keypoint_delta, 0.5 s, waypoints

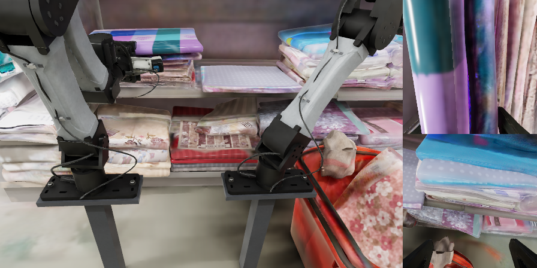R 529 120 747, 0 68 73, 97 -18 17, 92. L -195 211 757, 18 -8 98, 4 100 7, 65. Camera 319, 2 54 84, 100 -3 0

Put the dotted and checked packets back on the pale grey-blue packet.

R500500500496501499504499501 L499495514505492500505502498
